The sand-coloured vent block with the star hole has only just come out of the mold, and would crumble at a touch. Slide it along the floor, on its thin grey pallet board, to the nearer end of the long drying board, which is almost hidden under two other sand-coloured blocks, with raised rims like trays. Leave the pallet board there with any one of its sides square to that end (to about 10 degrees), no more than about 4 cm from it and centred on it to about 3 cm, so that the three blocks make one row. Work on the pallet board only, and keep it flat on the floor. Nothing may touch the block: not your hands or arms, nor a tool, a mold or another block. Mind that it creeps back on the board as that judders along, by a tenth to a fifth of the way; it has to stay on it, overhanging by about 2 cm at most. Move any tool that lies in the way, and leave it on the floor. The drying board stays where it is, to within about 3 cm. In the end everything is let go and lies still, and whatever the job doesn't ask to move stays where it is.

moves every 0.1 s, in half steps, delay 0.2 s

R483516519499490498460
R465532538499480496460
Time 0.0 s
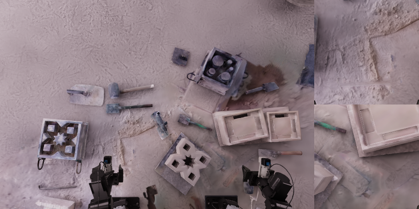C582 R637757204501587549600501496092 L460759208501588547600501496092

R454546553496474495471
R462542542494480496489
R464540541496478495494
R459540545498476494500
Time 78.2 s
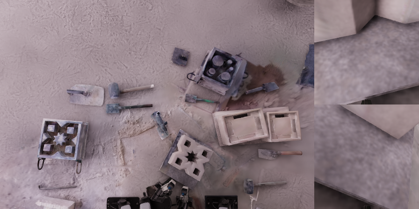C582 R572839155540564566590460484000 L544838173558555560572500430000

R500500500500500500500 L500500500500500500500
R507498506 L496504500
R507500506 L497506497
R507500506 L497506497
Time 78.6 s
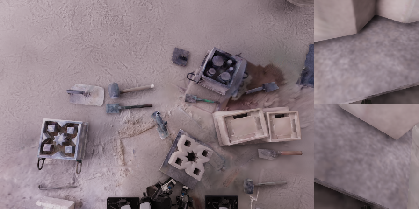C582 R573839156540563566590460484000 L544838173558555560572499431000

R507498506 L497504497
R507500506 L497504497
R507500506 L497504497
R507500508502496499500 L495504498503500503500
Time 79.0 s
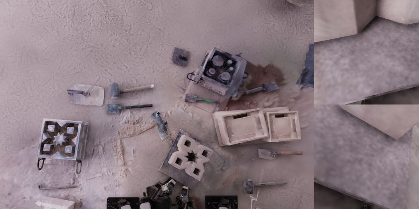C582 R573839156540563566590460484000 L544838173558554561573499431000

R508502510503492503500 L495502498506500504500
R525500538516492496500 L498502505506498504500
R536498563526490488500 L502502512503496503500
R542496574530490483500 L504502516503494503500
R576468589535488468500 L511470553511482496500
R610440607540484453500 L517440592517470489500
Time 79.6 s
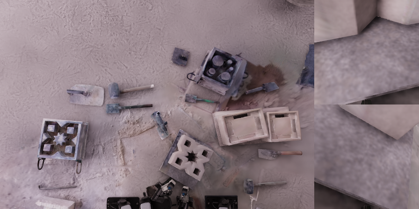C582 R573839156539564566591461484000 L544838173558554561573499432000

R606442604541484455500 L520438589519470487500
R602446603539484456500 L517442587519470487500
R500500500500500500500 L500500500500500500500
R500500500500500500500 L500500500500500500500
R500500500504498494500 L497498497
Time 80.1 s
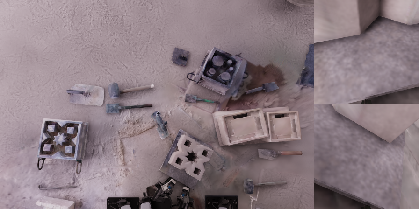C582 R575838156541559569589458483000 L544838174557555562574499433000

R500504500 L496498501
R500504500
R494520496500492513500 L500498496505502502500
R487536494499486526500 L504498494506504504500
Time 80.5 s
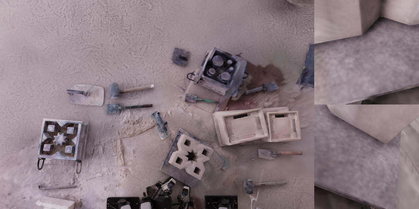C582 R575837157544558569588455482000 L544838174556555562574499433000

R490528497500488523500 L505498496506504504500
R500500500500500500500 L500500500500500500500
R500500500500500500500
hold
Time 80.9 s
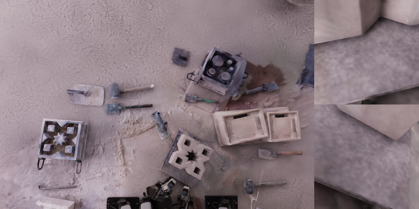C582 R574840157537560571591462484000 L544838174556554562574499433000

hold
hold
R501498504495498504500 L507500495503504501500
R503494508493496509500 L511500494505506502500
R517494534505496502500 L519486517508496497500
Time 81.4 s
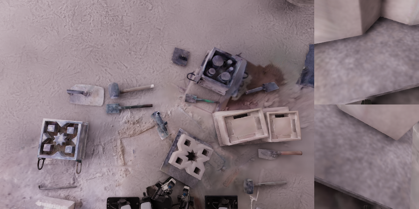C582 R574840157537560571591462484000 L544838174556554562575499433000

R529494562517496494500 L527472539510488492500
R537494576525498487500 L533464550510484488500
R556478584530494478500 L540444568515478482500
R575462594534492470500 L550422588519470476500
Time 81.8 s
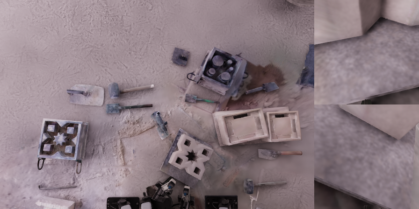C582 R574840157535562570592464486000 L544838174556554563575500434000

R591448603537490461500 L557402609521464469500
R591450603537490463500 L557404609522464466500
R500500500500500500500 L500500500500500500500
R500500500500500500500 L500500500500500500500
R496504501 L502500510500496496500
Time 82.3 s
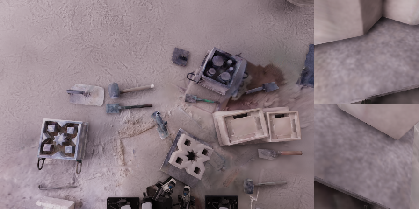C582 R575840157535562570592464486000 L544838174554555564575502434000

R499504503 L502502506
R499502503
R501502502
hold
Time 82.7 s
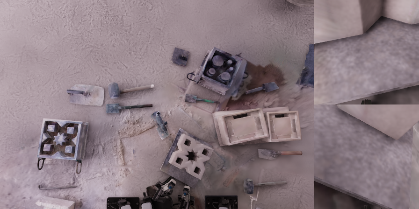C582 R575840157537561570591462485000 L544838174555554564576502434000

hold
R501498508501498504500 L508502504497502499500
R502496512501496508500 L515500505497504499500
R516494539511494502500 L522486526502496493500
R527494567524494495500 L529472549506486487500
R533494577529496487500 L530466557508482486500
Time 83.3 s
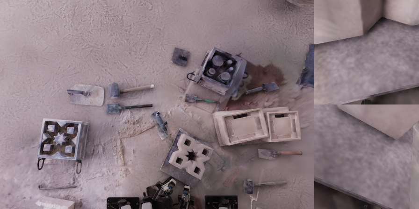C582 R575840157536562570592463485000 L544838175555553565576501435000

R567466595538492471500 L544432590514472476500
R596442612544488458500 L557398626521462465500
R594444610543486461500 L556400624521462465500
R500500500500500500500 L500500500500500500500
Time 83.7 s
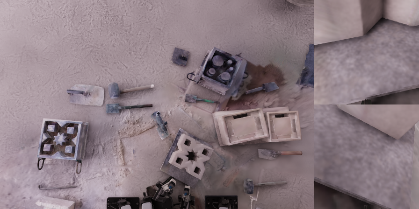C582 R575840158535562570592465485000 L544838175554554564576502435000

R500500500500500500500 L500500500500500500500
R497498497 L509494512502496493500
R493498494 L504502505
R493498494 L504502500
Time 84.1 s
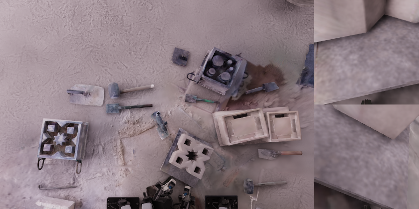C582 R576840158537559572591462484000 L543838175553554566577503436000

R493498494
R493498494
R493498494
R491496499495496508500 L508498497497506499500
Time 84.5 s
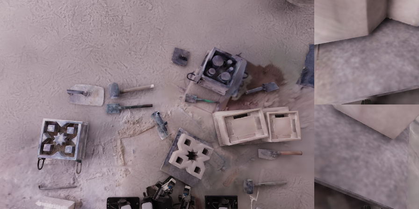C582 R576840158537559572591462484000 L544838175553553566577502437000

R491492503493492515500 L513496495497512499500
R505492530503494509500 L517496505497510499500
R519492557519496499500 L520498514497506499500
R521492563523496494500 L521498516
R552464579531492480500 L530464553505492490500
R589436597538488465500 L539432588512480481500
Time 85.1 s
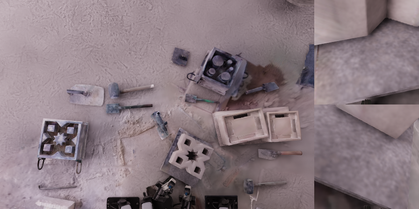C582 R576840158534562570593465487000 L544838176553553566577502436000

R584440595541486461500 L546412609519468470500
R581442594543486461500 L546414607521466469500
R500500500500500500500 L500500500500500500500
R500500500500500500500 L500500500500500500500
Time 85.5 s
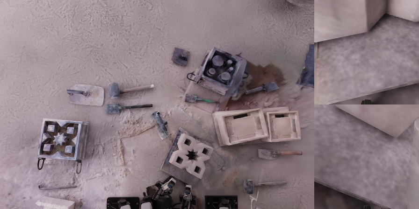C582 R576840158533564569593466487000 L543838176553555564576502436000

L494502496
L495500498
L496500495
L494500496
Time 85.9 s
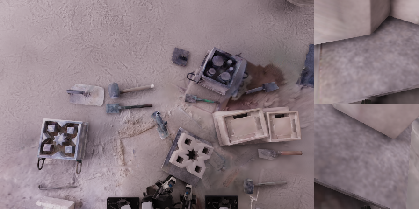C582 R577840159534563570593464487000 L544838177552555565577501437000

R498498507504500505500 L500498496503506501500
R494498513509500512500 L508496493504512500500
R508496540521500505500 L513496501504510500500
R524494566531500497500 L518498508502506499500
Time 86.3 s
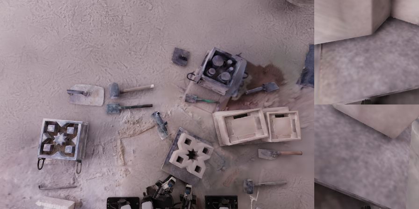C582 R577840159534563570593465487000 L544838177553554565578501437000

R522494571533498496500 L519498510
R560466587539494479500 L528464547509492490500
R594438604546490464500 L537430582517480481500
R589442602545490466500 L538432580517480481500
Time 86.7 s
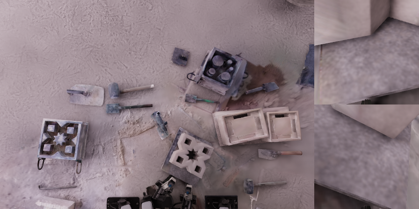C582 R577840159534563570593466486000 L544838177553554566577501436000

R500500500500500500500 L500500500500500500500
L500500500500500500500
R508498510 L496502501
R507498508 L497504497
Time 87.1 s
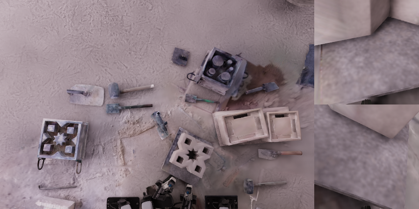C582 R578840159535562570592465484000 L544838177553554565577501436000

R507498506 L497504497
R507498506 L496504495
R507498506 L496504495
R504498511502496506500 L502502493499506503500
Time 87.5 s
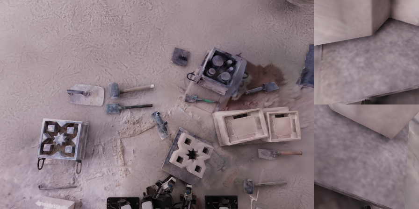C582 R578840159535562570592465485000 L544838177553553566578501437000

R502498516505492513500 L507500491499510503500
R513496542517494506500 L511500502499506503500
R526496569530496495500 L516500513500502500500
R563468585537492478500 L530464547507492491500
R602440603544488463500 L544430578514482480500
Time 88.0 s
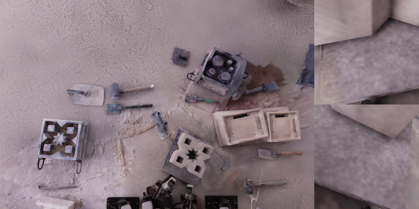C582 R578840159532564570594469486000 L544838177553553566578501437000

R597444601544488464500 L545432577514482480500
R594446600544490463500 L544434573514482480500
R500500500500500500500 L500500500500500500500
R500500500500500500500 L500500500500500500500
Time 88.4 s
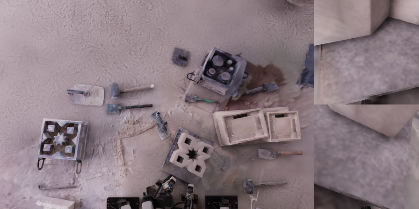C582 R578839160530566569595471487000 L544838177553554565577501436000

R501504504 L497504499
R501504504 L497506497
R501504504 L497506497
R501504504 L497504497
